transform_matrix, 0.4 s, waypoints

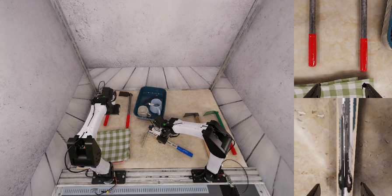R 231 -33 27, 9 15 -98, 86 -51 0, 50. L 361 296 190, 41 0 -91, -2 -100 -1, 60. Camera -138 70 896, 66 0 -75, -1 -100 -1
right matrix: 0.497 0.863 0.092 0.231 0.850 -0.505 0.151 -0.033 0.177 0.003 -0.984 0.027; gripper: 0.050
left matrix: 0.913 -0.016 0.407 0.361 -0.017 -1.000 -0.001 0.296 0.407 -0.005 -0.914 0.190; gripper: 0.060

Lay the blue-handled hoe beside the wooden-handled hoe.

right matrix: 0.514 0.854 0.080 0.229 0.844 -0.520 0.132 -0.037 0.155 -0.001 -0.988 0.017; gripper: 0.046
left matrix: 0.914 -0.016 0.406 0.361 -0.016 -1.000 -0.002 0.296 0.406 -0.005 -0.914 0.190
